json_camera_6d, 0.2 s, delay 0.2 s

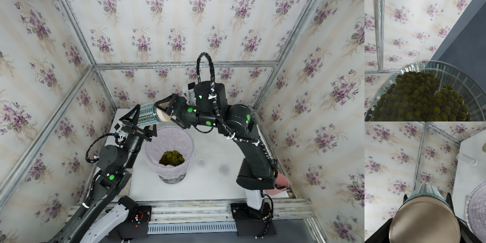R -59 -37 512, -84 -14 52, 42 43 80, 75. L -136 -27 549, 32 -91 27, -41 -39 -83, 93. Camera 878, 0 -64 -77
{"right": {"position": [-0.059, -0.037, 0.512], "rotation": [0.336, -0.891, 0.305, 0.421, 0.432, 0.798], "gripper": 0.075}, "left": {"position": [-0.136, -0.027, 0.549], "rotation": [-0.856, -0.155, 0.494, -0.406, -0.391, -0.826], "gripper": 0.093}}

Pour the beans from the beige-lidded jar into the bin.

{"right": {"position": [-0.059, -0.037, 0.512], "rotation": [0.338, -0.891, 0.304, 0.421, 0.432, 0.798], "gripper": 0.059}, "left": {"position": [-0.136, -0.028, 0.549], "rotation": [-0.854, -0.158, 0.496, -0.408, -0.389, -0.826], "gripper": 0.059}}
